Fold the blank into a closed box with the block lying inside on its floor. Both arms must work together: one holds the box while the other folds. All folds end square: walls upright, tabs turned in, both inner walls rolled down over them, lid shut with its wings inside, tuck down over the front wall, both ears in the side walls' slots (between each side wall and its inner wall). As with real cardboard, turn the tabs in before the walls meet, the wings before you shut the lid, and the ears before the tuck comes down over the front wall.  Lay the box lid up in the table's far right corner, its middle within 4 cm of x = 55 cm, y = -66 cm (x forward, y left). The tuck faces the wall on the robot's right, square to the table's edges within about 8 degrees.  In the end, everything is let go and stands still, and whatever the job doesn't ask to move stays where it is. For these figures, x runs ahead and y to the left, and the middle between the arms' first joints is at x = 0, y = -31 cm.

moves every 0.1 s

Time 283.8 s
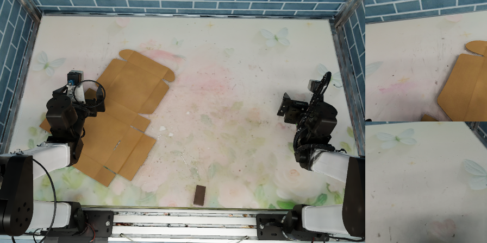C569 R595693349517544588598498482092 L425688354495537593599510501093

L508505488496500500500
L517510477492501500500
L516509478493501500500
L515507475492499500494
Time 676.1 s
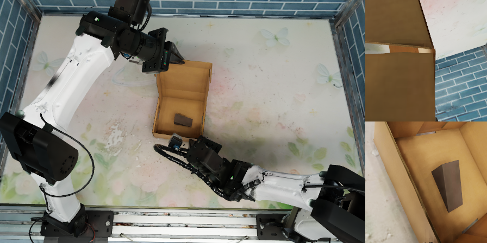C569 R508701314464566566550454573000 L502651352572569511511474596002

R502518498497495497500
R501516497497495497500
R499514497498495497500
R498512496498495497500
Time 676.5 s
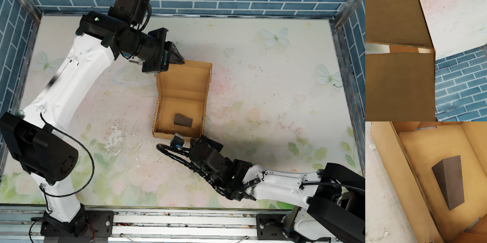C569 R509702315464566566550454574000 L502651352572569511511474596002

R498512496498495496500
R499512495498495496500
R499511495498496496500
R499510496498496497500
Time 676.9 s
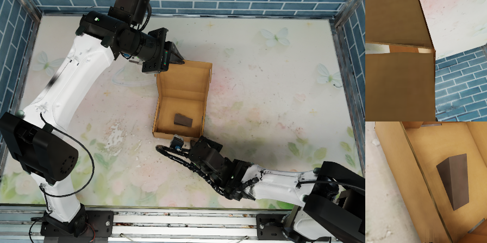C569 R509704314464567564547454575000 L502651352572569511511474596002

R499506497498497498500
R499503498
hold
hold
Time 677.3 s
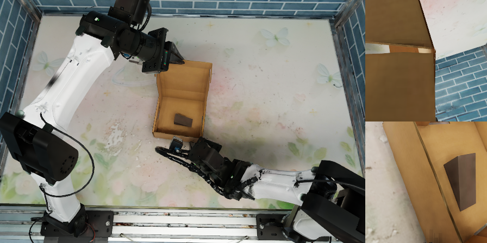C569 R508705314463568563545454577000 L502651352572569511511474596002

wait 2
R501501502
R501500504 L500499501
R501500503 L500499498502500499498
R499499502 L500498495505500499498
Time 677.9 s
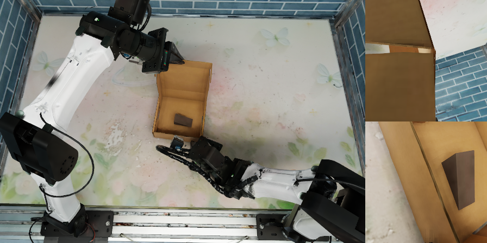C569 R509705314463569563545454577000 L502651351572568511511473596002

R498499501 L500498491507500499498
L499499489509500499498
R498499501 L500499488510500499498
R498498501 L499499488510500499498
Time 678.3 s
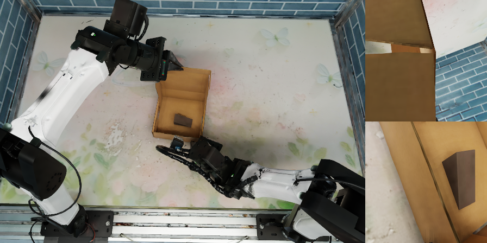C569 R509706314463569562545454577000 L501652346573567515511466594002

R498498501 L499500489510499499498
R498498501 L499500490510499499498
R498498501 L500500490511499498498
R498498501 L500501491511499498498
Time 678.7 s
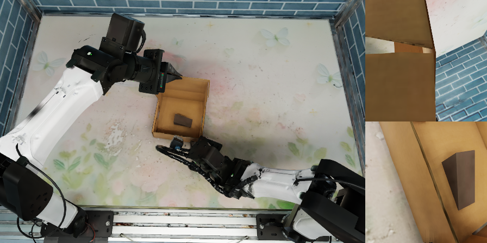C569 R509706314463569562545454577000 L500653341574565520511459591002

L500501490511499498498
L499502490511499499498
L501502492511499499498
L502501495511499498498
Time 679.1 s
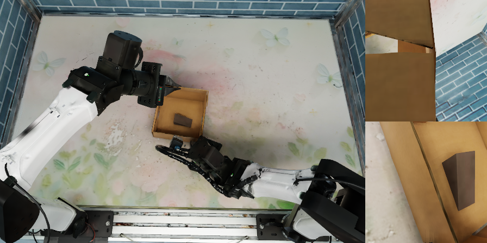C569 R509705314463569562545455577000 L500655335574562525511452587002

L502501497510499498498
L501500498509499498498
L501500498507499499498
L501500498506499499498
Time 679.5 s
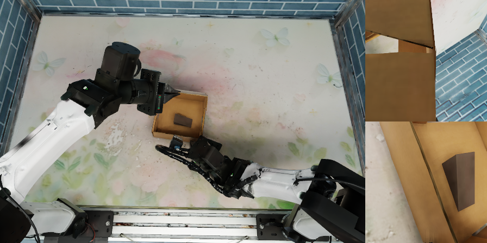C569 R509705314463569562545455577000 L499657333575560528511448585002

L500501498506499499498
L500501497505499499498
L500501497505499499498
L500499501505499499498
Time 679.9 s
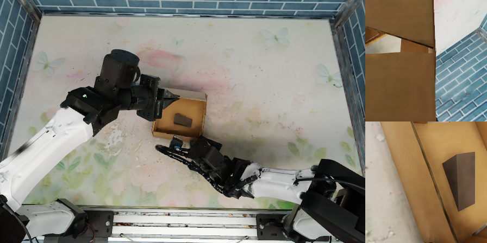C569 R509705314463569562545455577000 L499658330575559529511446583002

L500497503504499499498
L501495505504498499498
L501495505504498499498
L501495505504498499498
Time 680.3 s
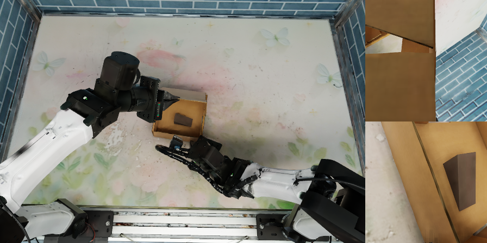C569 R509705314463569562545455577000 L499659330575559529511445583002

L500495505504499499498
L500494505503499499498
L500494504503499499498
L501494503
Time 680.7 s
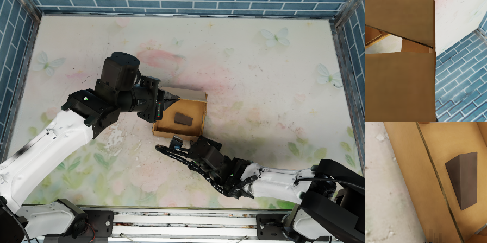C569 R509705314463569562545455577000 L499659330575559531510444583002

L501495503
L501495502
L501495501
L501495500
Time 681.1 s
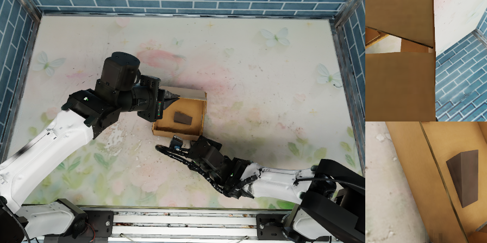C569 R509705314463569562545455577000 L499659331574559532509443582002

L502496499
L502496499
L502496499
L501496500
L501497500
L501496500
L501497499
L501497499
L501497500
L501498500
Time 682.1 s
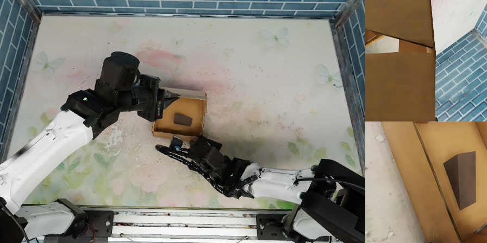C569 R509705314463569562545454577000 L499658331574558533509443581002

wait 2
R505497492
R510494485
R515491482497500504500
R516488480494498508500
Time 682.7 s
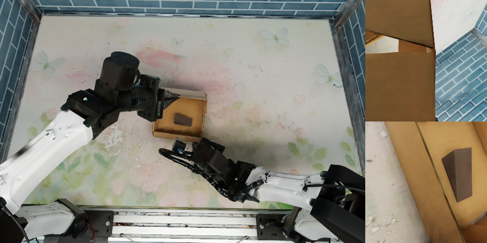C569 R510704312463568563545454576000 L499658331575558533509443581002

R520487481489497514500
R523488479484494517500
R524489484481493519500
R518488485480491521500
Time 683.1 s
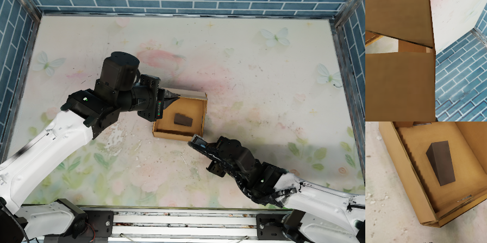C569 R519696311450565558552469579000 L499658331575558532509443581002

R510489491479488521500
R504489495478486522500
R500488503479484523500
R495482508480483524500
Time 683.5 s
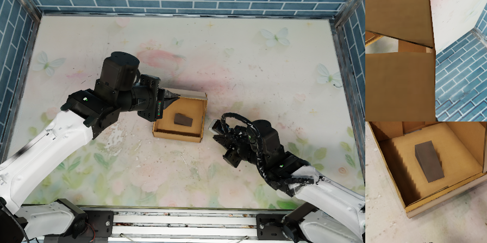C569 R526694316436562545555496584000 L499658331575558532509443581002

R492478513482482526500
R493475513483482527500
R494478513484483527500
R496479512484483527500
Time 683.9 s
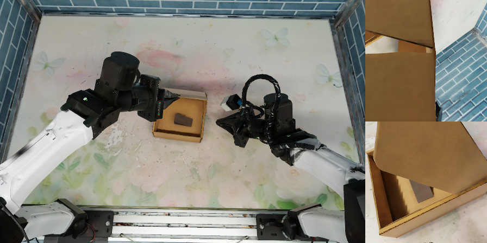C569 R527690327420551532547521586000 L499658331575558532509443581002

R493483510487485522500
R492485509491487518500
R486488507494489513500
R484491506496492509500
